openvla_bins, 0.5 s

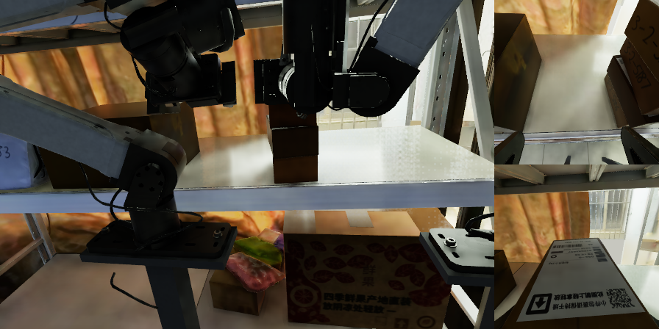R 77 -156 505, 2 -36 93, 100 -4 -4, 82. L -74 -103 481, 17 20 96, 98 -8 -16, 92. Camera 236, -9 -93 -35

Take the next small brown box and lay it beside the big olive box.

147 111 97 130 133 132 112 128 128 128 128 128 128 255
